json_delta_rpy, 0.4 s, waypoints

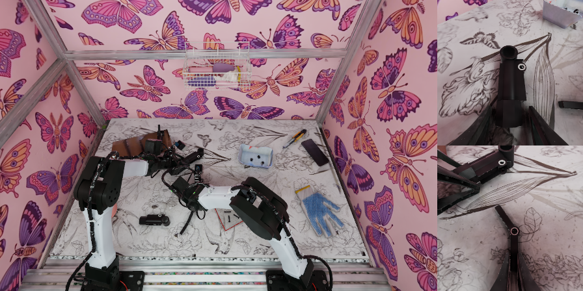R 347 29 14, 69 -4 -72, -4 -100 1, 9. L 480 109 16, 46 -66 -60, -81 -59 3, 51. Camera -116 -51 884, 62 0 -78, 0 -100 -1

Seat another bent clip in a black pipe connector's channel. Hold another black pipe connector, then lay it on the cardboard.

{"right": {"position": {"x": 0.0, "y": 0.1, "z": 0.0}, "rotation": {"roll": 0.3, "pitch": -0.6, "yaw": 0.0}, "grip": 0.00}, "left": {"position": {"x": 1.4, "y": 0.8, "z": 6.2}, "rotation": {"roll": -0.1, "pitch": -0.8, "yaw": 0.3}, "grip": 0.57}}
